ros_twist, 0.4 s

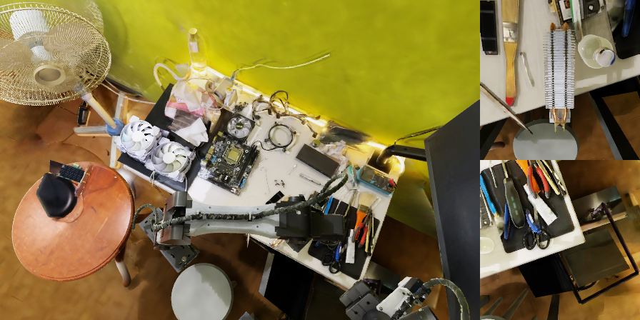R 272 -262 313, 47 2 -88, 0 -100 -2, 93. L 277 -32 196, 14 0 -99, 0 -100 0, 47. Camera 102 -20 1020, 24 26 -93, 73 -68 0

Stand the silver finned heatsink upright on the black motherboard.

right_twist: {linear: {x: 0.000, y: 0.000, z: 0.000}, angular: {x: 0.00, y: 0.00, z: 0.00}}
right_gripper: {position: 0.093}
left_twist: {linear: {x: -0.006, y: -0.002, z: -0.116}, angular: {x: -0.18, y: 0.34, z: -0.05}}
left_gripper: {position: 0.046}
